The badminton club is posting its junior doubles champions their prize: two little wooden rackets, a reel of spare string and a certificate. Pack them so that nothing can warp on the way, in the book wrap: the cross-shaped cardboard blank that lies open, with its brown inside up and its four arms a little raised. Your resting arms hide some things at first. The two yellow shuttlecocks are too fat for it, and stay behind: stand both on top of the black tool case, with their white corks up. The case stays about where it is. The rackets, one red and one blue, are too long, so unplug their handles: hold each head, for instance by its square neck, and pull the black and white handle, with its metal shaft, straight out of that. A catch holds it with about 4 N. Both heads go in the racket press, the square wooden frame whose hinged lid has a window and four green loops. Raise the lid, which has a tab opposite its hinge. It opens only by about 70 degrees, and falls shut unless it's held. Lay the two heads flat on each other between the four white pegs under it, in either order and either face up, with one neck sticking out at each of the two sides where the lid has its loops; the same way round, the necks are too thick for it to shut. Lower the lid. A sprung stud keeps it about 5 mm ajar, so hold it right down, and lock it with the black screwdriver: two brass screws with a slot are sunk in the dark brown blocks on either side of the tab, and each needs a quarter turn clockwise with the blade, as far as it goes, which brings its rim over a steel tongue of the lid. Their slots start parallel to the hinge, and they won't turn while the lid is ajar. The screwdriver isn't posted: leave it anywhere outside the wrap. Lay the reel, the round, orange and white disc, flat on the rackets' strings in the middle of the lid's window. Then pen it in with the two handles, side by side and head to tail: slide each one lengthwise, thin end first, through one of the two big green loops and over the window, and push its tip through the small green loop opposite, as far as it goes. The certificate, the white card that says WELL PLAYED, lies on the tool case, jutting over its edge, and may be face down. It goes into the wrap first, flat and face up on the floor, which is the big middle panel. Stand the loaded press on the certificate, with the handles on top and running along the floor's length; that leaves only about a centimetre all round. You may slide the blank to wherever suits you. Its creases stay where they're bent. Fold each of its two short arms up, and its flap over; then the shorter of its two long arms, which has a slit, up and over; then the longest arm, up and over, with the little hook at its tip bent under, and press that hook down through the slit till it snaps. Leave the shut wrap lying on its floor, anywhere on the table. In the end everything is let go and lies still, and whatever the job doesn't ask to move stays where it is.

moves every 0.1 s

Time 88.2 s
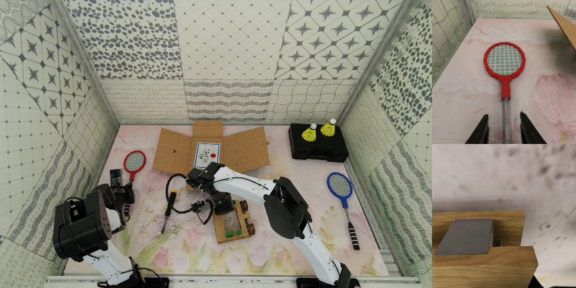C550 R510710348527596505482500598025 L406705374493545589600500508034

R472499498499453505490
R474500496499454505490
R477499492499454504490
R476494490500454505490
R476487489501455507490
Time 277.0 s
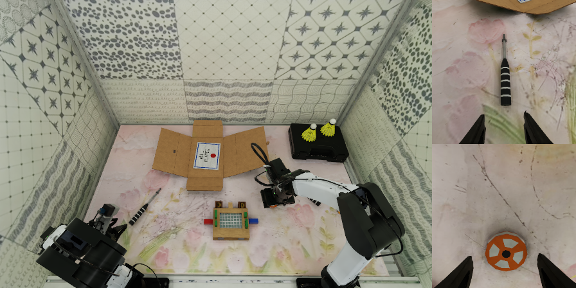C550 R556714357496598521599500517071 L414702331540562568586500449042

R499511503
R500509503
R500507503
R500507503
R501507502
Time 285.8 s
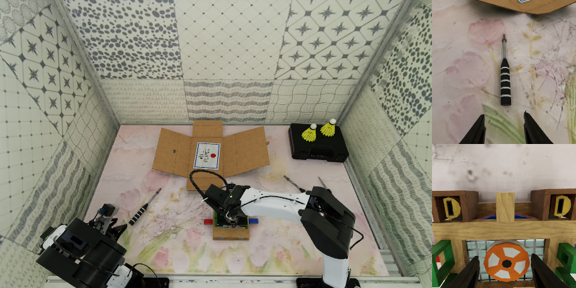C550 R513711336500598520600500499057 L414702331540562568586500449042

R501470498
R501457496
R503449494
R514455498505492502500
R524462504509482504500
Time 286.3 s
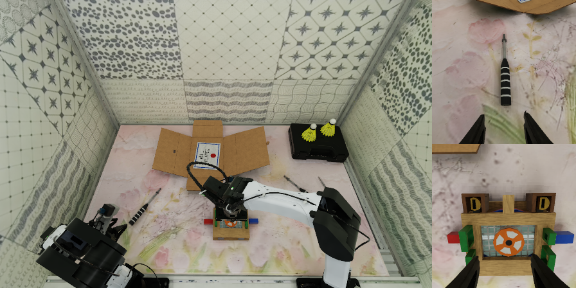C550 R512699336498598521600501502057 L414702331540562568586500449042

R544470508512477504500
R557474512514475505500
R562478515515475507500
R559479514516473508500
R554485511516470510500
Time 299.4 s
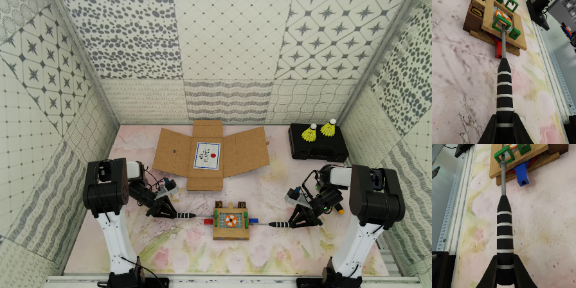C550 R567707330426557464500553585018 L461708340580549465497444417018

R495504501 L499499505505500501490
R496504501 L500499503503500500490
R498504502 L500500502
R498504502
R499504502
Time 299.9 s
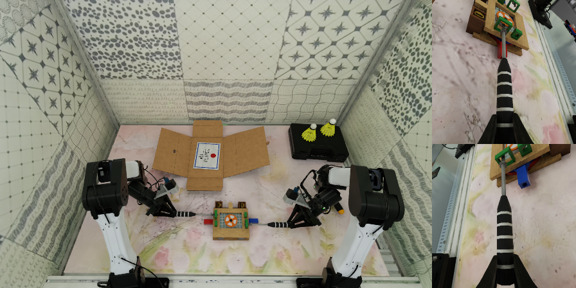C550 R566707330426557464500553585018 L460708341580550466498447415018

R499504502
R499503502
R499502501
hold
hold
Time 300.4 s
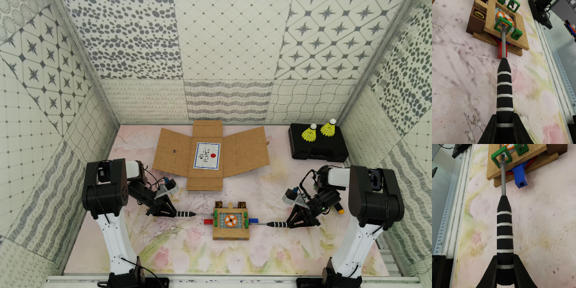C550 R565708330426558466501552585018 L460708341580550467498447415018

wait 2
R500499500 L501500500501499500490
R500498501 L502500500
R499498501 L503500500
R498499501501500500490 L503500499
R497499501 L504500499
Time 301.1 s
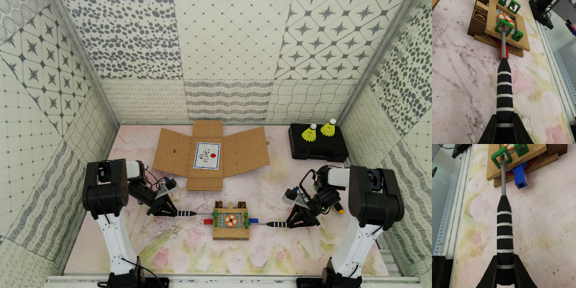C550 R565708331426558466501552585018 L461708342580551468498449414018

R497499501 L503501498
R497500501 L504501498
R497501500 L504501498
R497501500 L504500499
R497501500 L503500499
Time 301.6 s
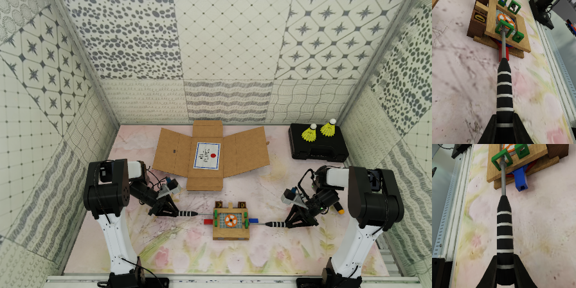C550 R564708331426558466501552586018 L463708342580550467497449414018

R497501501 L503500499
R497501501 L503500498
R496501501 L504500498
R496500501 L504500498
R496500501 L505500498
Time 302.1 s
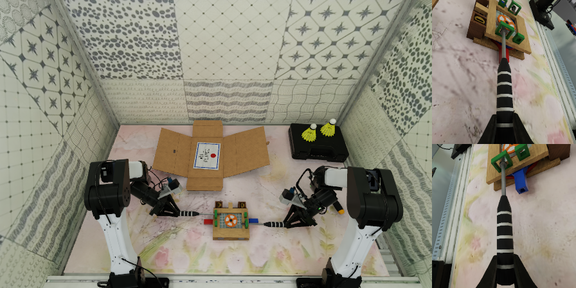C550 R562708331426558466501552586018 L464708342580551467497449414018

R496500501 L505500498
R497500500500500500490 L504500498
R497500500 L503500498
L501500498
L501500498
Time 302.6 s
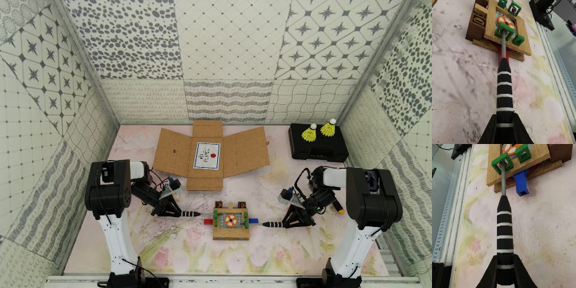C550 R561708330426558466501552585018 L465708341580551467497449414018

hold
hold
hold
hold
hold
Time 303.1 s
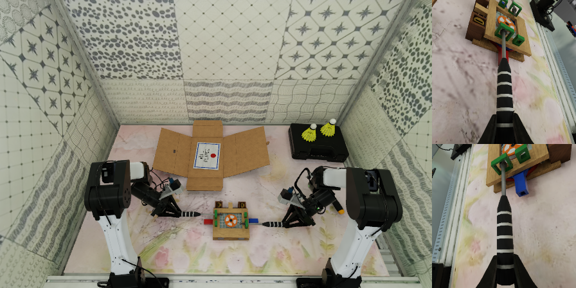C550 R561708331426558466501552586018 L465708341580551468499448415018

hold
R498501501499500501490 L502500501
R495503503499501502490 L504501502
R493503504 L506502504501499499490
R492504505500501501490 L508503506503499499490
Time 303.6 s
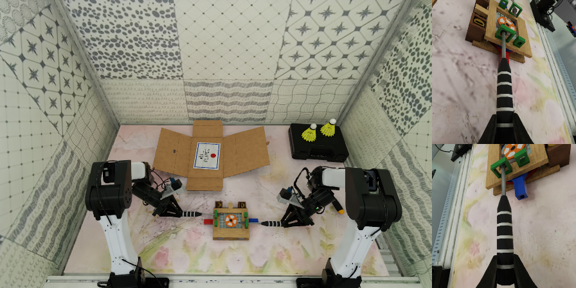C550 R560708331425557466501551586018 L466708341580551468498448415018

R491507508503501500490 L509504509507498500490
R490508512507502500490 L510505511511499500490
R488507511512502500490 L511503511516499500490
R487503510517502500490 L512503511519499500490
R487500511521502500490 L513501510521498500490
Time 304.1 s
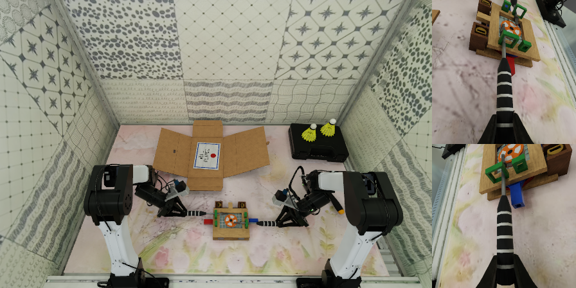C550 R555710332426561473501542591018 L471709342580555476499461408018

R486499513522502500490 L514501512522498500490
R486500514522503500490 L514500514523498499490
R486500515522503500490 L514500515523498499490
R486499514522503501490 L514500514523498499490
R486498513522502501490 L514498512522499499490
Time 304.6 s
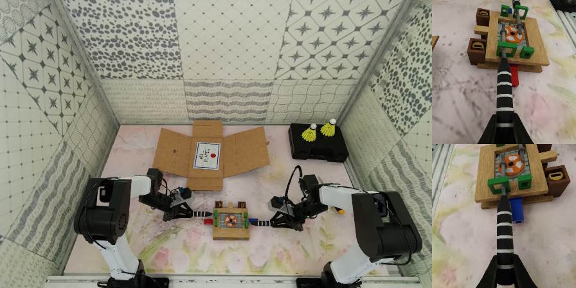C550 R550709332426566490502518598018 L476708341580559490499485401018

R487499510519502501490 L513498509519499499490
R488499508517501500490 L511499507516499499490
R492500510512502500490 L507500508511499499490
R494501510510502499490 L506501509508499500490
R495502510507502498490 L506501509507499500490
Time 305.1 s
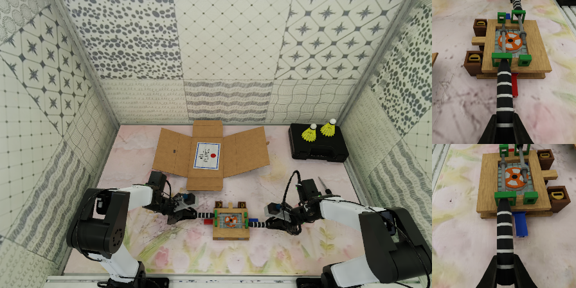C550 R545708330424565498501504600018 L480708340581559496498496400018

R496503508506502498490 L505501507506499500490
R496502509505502498490 L505501507505499501490
R496502509504502498490 L505501508504499501490
R495502508504501498490 L506501507503500501490
R495502507504500498490 L505502505503500501490
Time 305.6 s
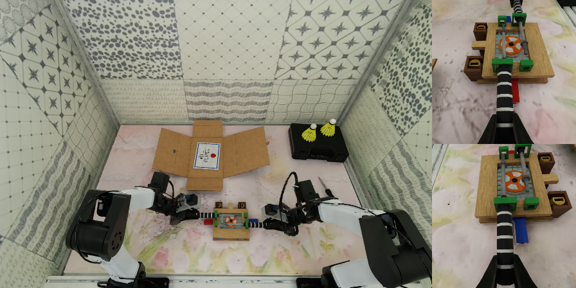C550 R543708330425566499501502600018 L483708340581559497498498400018

R495502507504500498490 L505501505503500501490
R495502506504500499490 L505501505503500501490
R497501507504501499490 L504501505503500501490
R499501507504501499490 L502501506504500501490
R500501508503501499490 L501501506504499500490
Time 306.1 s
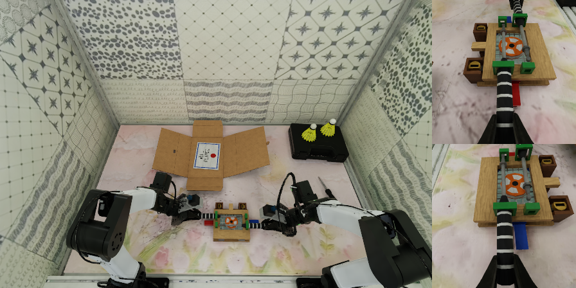C550 R542708330425566499501502600018 L484708340581559497498498400018

R500501508503501499490 L501501506504499500490
R500501508503501499490 L501501507504500500490
R500501508504501499490 L501500507503500501490
R500501507503501498490 L500501506
R500502506503501498490 L500500507
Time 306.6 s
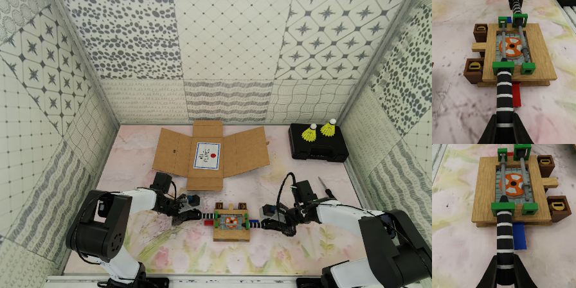C550 R542708330425566500501501600018 L484708340581559498498499400018

R500501505 L500500506
R501501505 L500501505
R501501504 L500500504
R501500504 L499501503
R501501503 L499501503
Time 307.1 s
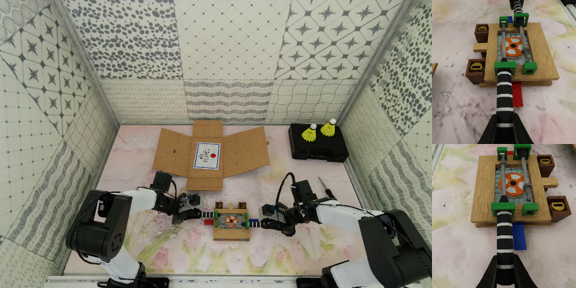C550 R542708331425567501501500600018 L484708341581559499498501400018

hold
hold
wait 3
R501500499499500498490 L501501499
R501498498498501496490 L502501499
R501497499499501495490 L503501499
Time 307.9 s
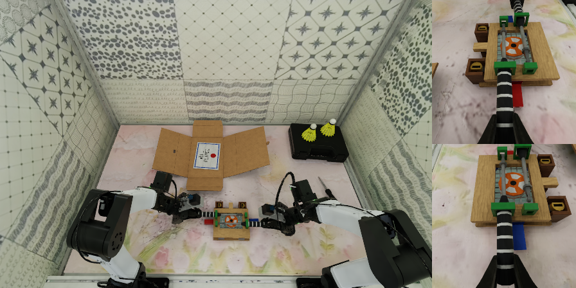C550 R542708331426568501501500600018 L484708341580559499498501400018

R501497500499501495490 L503501499
R502497500500500497490 L503501499
R502498500 L502501498
R501498499 L501501498
R501498499 L501501498
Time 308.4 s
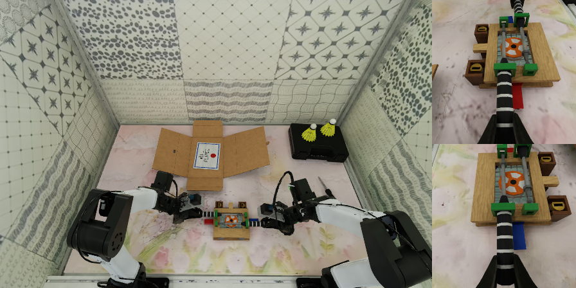C550 R542708331428569501501500600018 L485708341580560499498501400018

R501498499 L500501498
L500501498
L500501498
L500501497
L500501497
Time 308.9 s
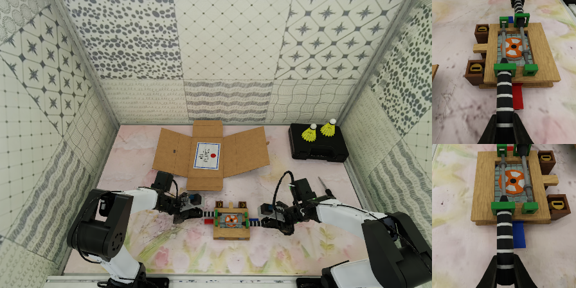C550 R542708332429570502502499600018 L485708341580559499498501400018

L500500498
L500500498
L500500498
L500500498
L500500498
L500500498
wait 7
L501500501
L502499502
L502499502
L503499502
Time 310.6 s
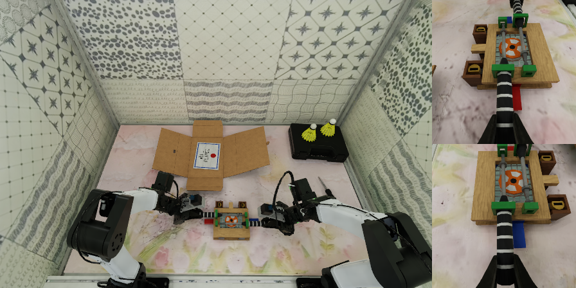C550 R542708331429570502501499600018 L486708341580559499498501400018

L503499503
L503499503
L504499503
L504499503
L504499503
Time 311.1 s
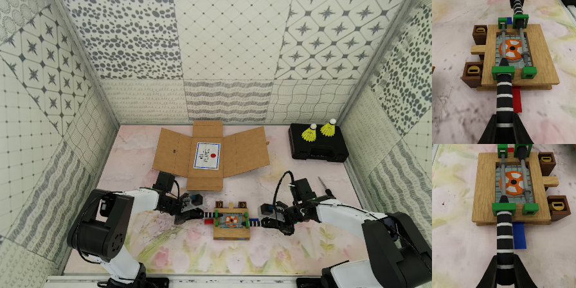C550 R542708331429570501501499600018 L486708341580560498498500400018

L504499503
L504500502
L504499502
L503500502
L502500502
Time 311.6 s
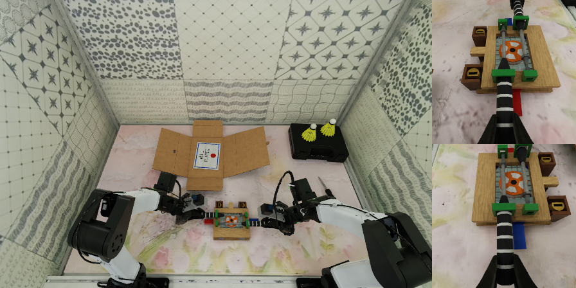C550 R542707331429570501501499600018 L487708341580560498498500400018

L501500502
L501500502
L501500502
L501500502
L500500502
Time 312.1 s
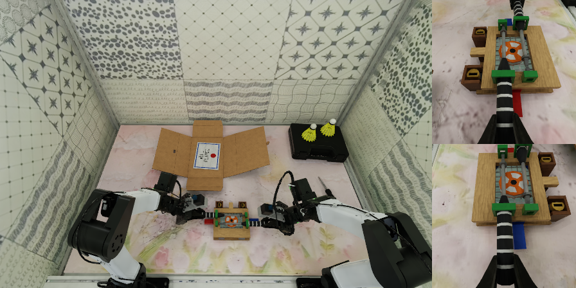C550 R542707331429570501501499600018 L488708341580560498498500400018

hold
hold
hold
hold
hold
hold
hold
hold
R500501500499500501490
R500501500
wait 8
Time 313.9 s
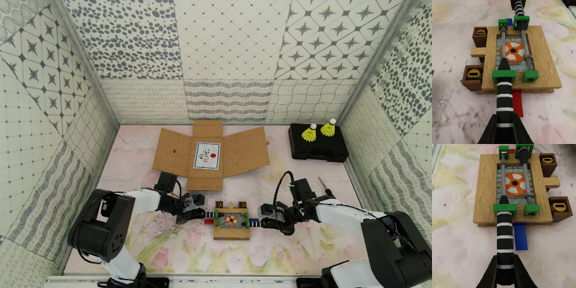C550 R541708331428569500501500600018 L488708341580560499498500400018

hold
R500500501
R500500502500501500490
R499500502
R498500502
R498500501
R497500501
R497500502
R497500503
R496500502
R496500501
R495500501
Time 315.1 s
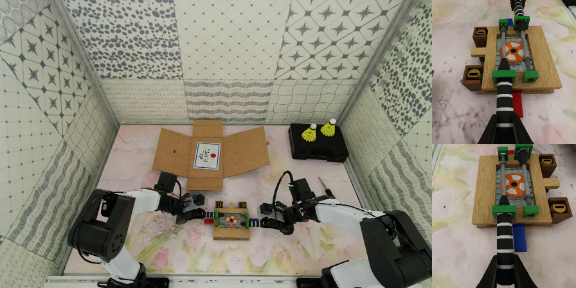C550 R541708331428569500501501600018 L488708341580560499498500400018

R496500501
R496500502
R498500503
R498500503
R498500503
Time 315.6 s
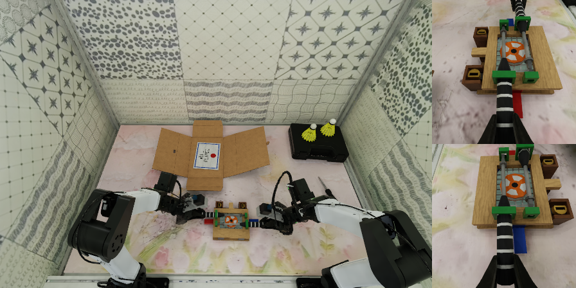C550 R540708331428569499501502600018 L488708341580560499498501400018

R498500503
R499500503
R500500502
hold
hold
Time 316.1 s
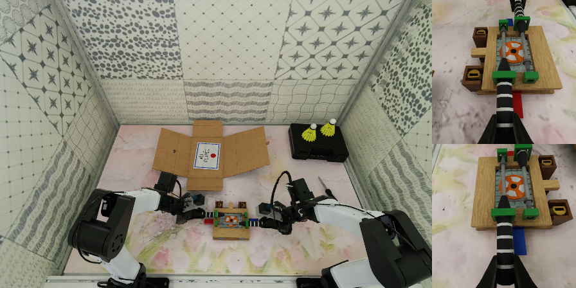C550 R540708331428569500502501600018 L488708341580560499498501400018

hold
hold
hold
R500500500 L501500501
R499500500501500498490
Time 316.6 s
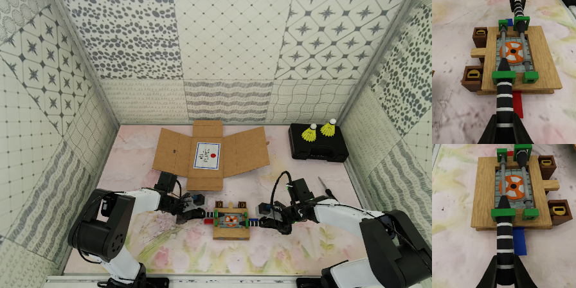C550 R540708332428569501502501600018 L488708341580560499498501400018

R497500500 L502500502
R496500501 L503500502
R496500501 L504499502
R495500501 L506499501
R494500500 L507500501
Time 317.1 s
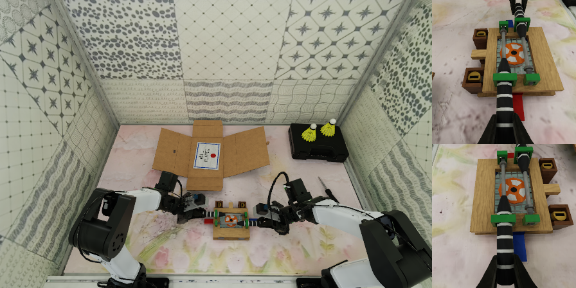C550 R538708332428570501501499600018 L489708341580559498497501400018

R493500500 L507500501
R494500500 L507500501
R494500500 L507500500
R495500500 L506501500
R496501500 L504501499
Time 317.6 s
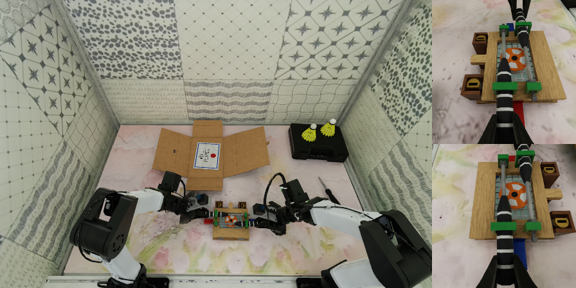C550 R535707331429570502502500600018 L491708341581559498497501400018

R497501500499499500490 L503501499
R498501499 L503501499
R498501499 L503501499
R498501499 L503501499
R498501499 L503501499
